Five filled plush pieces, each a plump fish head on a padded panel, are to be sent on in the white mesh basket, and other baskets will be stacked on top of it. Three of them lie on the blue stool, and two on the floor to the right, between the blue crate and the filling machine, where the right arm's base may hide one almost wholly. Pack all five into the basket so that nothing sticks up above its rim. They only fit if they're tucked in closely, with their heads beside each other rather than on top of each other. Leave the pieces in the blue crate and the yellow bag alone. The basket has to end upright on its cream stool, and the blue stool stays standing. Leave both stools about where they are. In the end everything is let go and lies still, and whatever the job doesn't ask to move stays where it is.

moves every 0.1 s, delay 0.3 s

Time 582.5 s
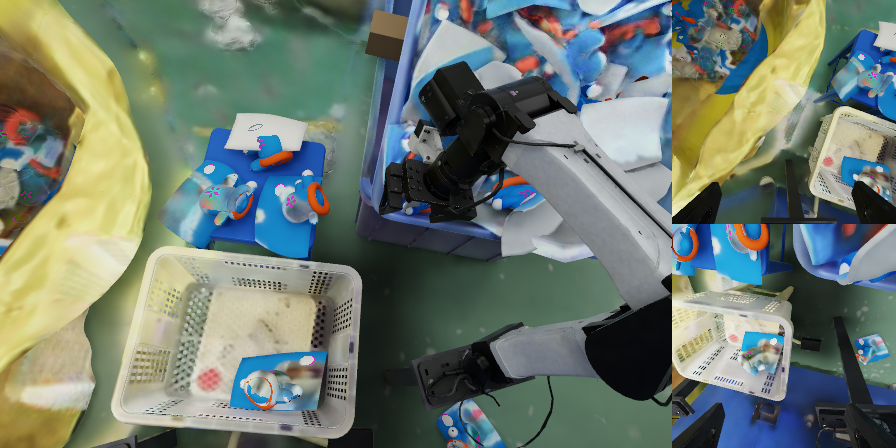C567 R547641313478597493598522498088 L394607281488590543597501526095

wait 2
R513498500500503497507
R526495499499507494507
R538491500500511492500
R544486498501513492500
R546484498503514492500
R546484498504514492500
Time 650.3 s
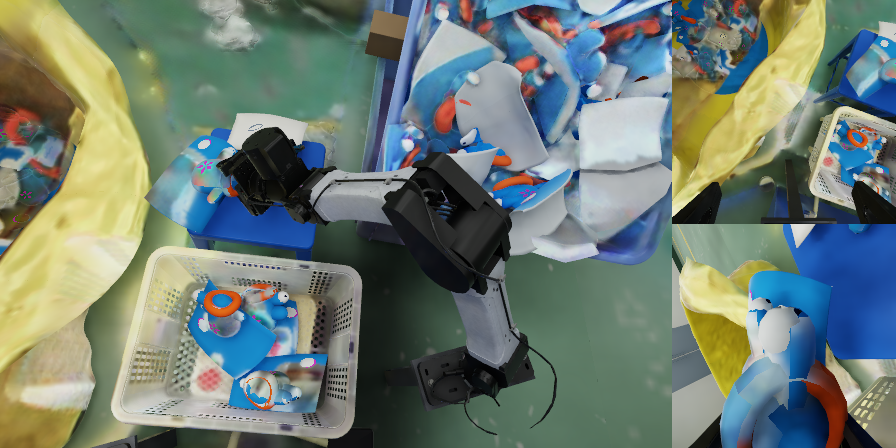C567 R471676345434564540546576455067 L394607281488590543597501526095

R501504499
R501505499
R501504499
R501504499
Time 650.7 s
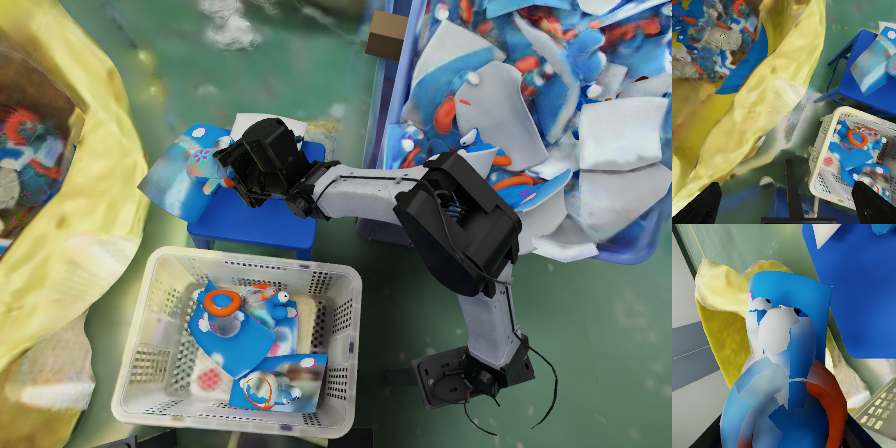C567 R470671346432560542544579457067 L394607281488590543597501526095

R501504499
R501504499
R501504499
R501504499
R501504499
R499503492503495499490
R498502486507491498490
R496498482510488498490
R494489482512487499490
R490476482515485500490
R488467482518483502490
R488464481520482502490
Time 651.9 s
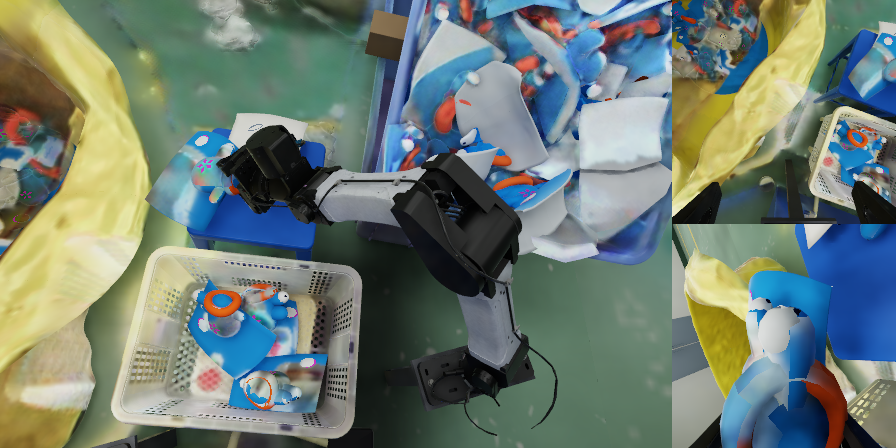C567 R472675343433563539550578462067 L394607281488590543597501526095

R489466480521481501490
R490470477522480500490
R491472475522479499490
R491473475522478499490
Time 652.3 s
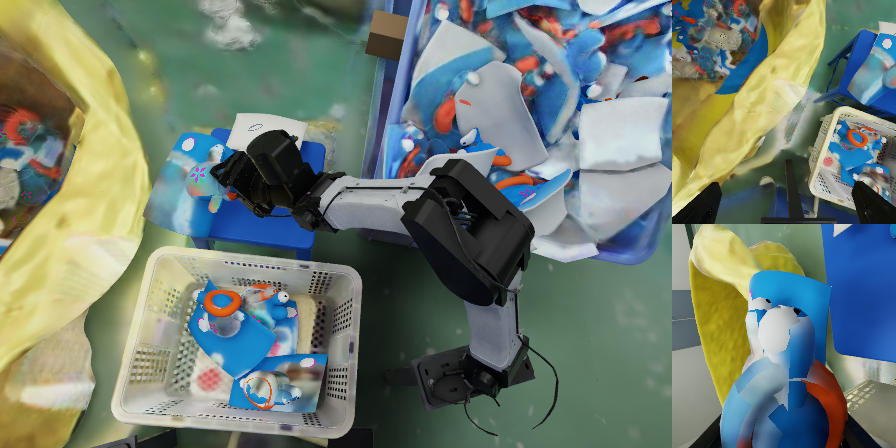C567 R470670338428559537556581481067 L394607281488590543597501526095

R491473475523478500490
R491474475523479500490
R491476474523479500490
R490477473523479500490
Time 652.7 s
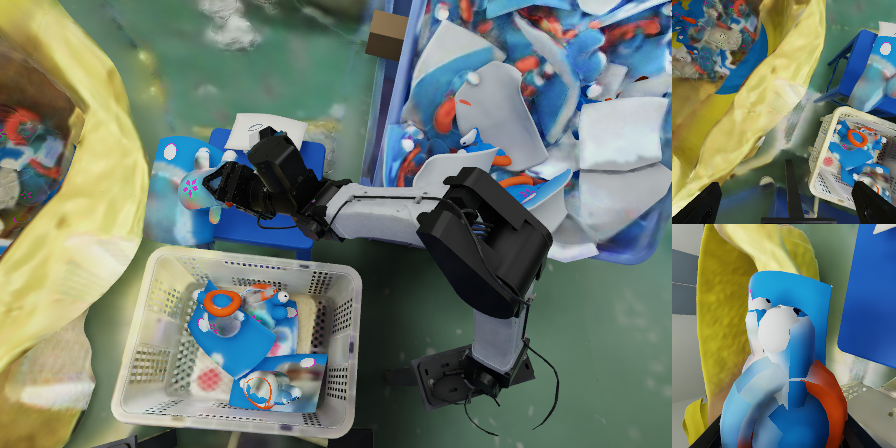C567 R469664332423555532560580507067 L394607281488590543597501526095

R491478474524479500490
R492480474524479500490
R493481474524479500490
R493482474523479500490
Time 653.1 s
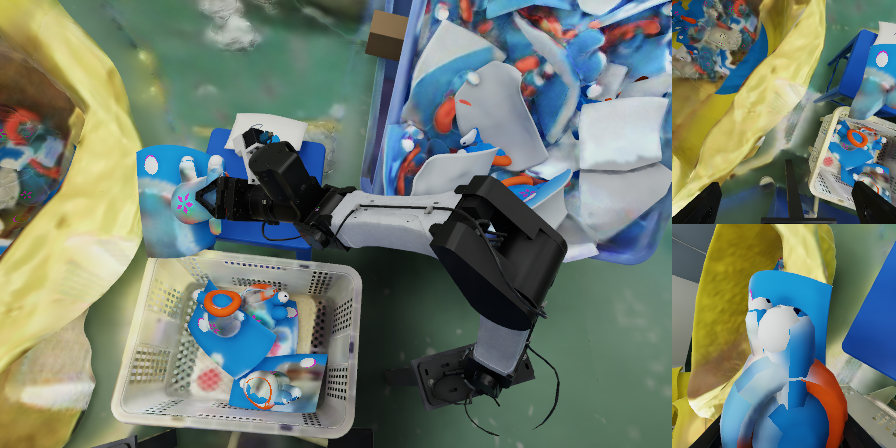C567 R467660325419552527559574534067 L394607281488590543597501526095

R494483473523479499490
R494485472523479499490
R496488471522479498490
R497491471522479498490
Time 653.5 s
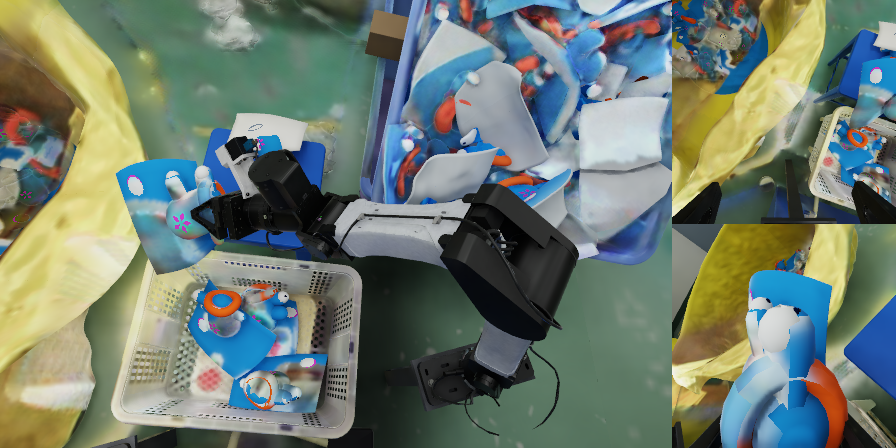C567 R466658319416551521552562559067 L394607281488590543597501526095

R498492472521479497490
R499493472521480497490
R499493471522480497490
R499493471522480498490
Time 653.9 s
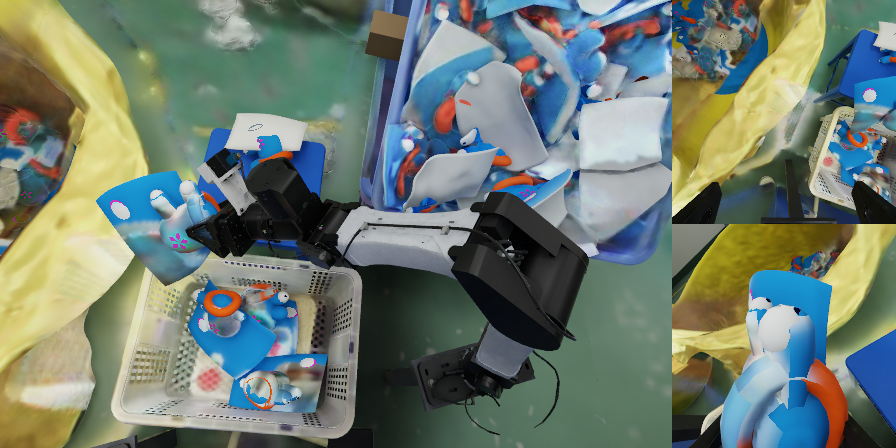C567 R465656312414549515540546579067 L394607281488590543597501526095

R499494472522479498490
R500494473521480498490
R501495474521480498490
R501496473522480498490
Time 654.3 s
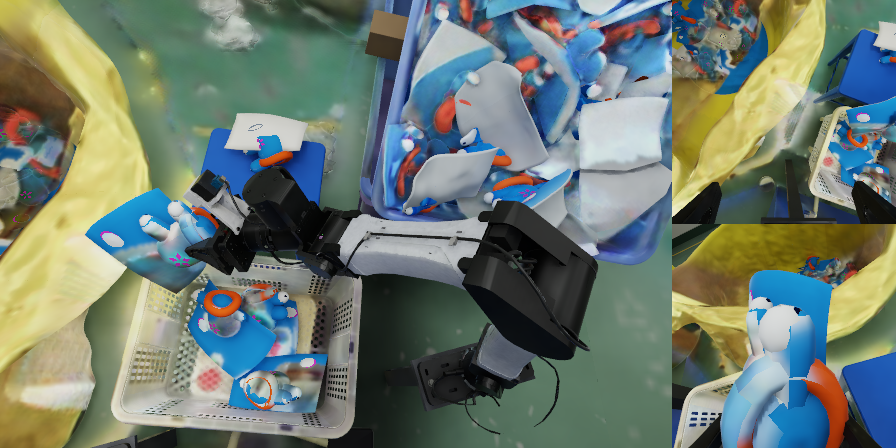C567 R464654305414550509526527593067 L394607281488590543597501526095

R501496473522479498490
R501498473522479498490
R502499474521480498490
R502500475521480498490
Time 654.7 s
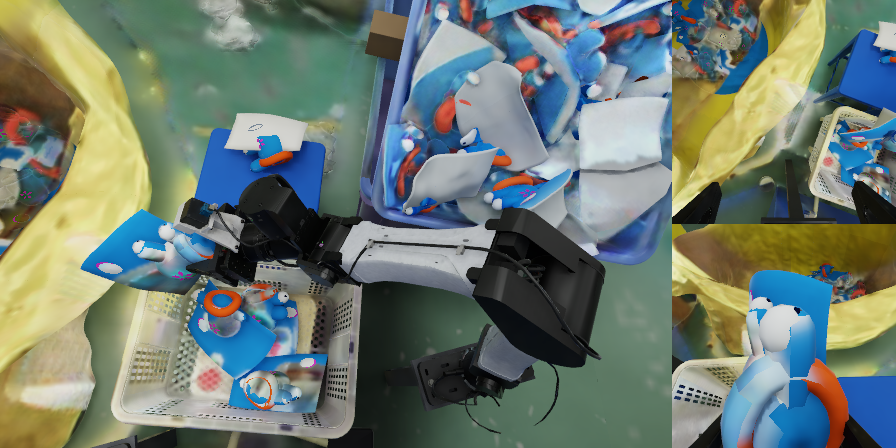C567 R464653299414551504508505600067 L394607281488590543597501526095

R503500475521480498490
R503501476521480498490
R503501476521480499490
R504503477522480498490
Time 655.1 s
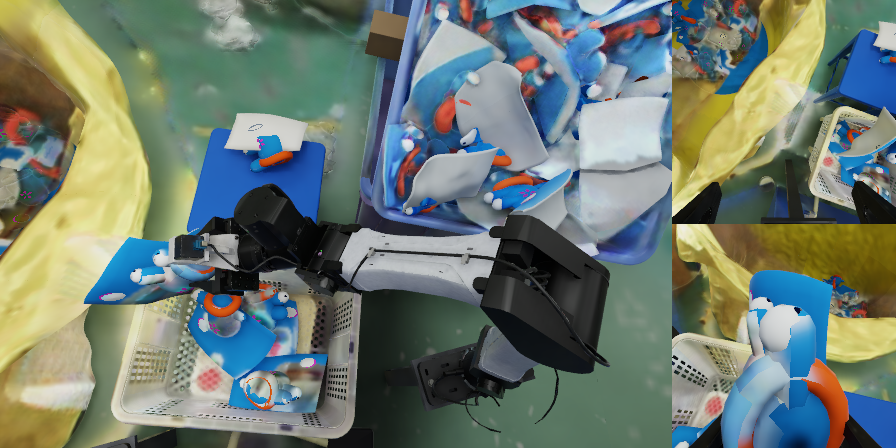C567 R464654294415553500490484598067 L394607281488590543597501526095

R504504477522481498490
R504504478522481498490
R505504480522482498490
R505504482522482498490
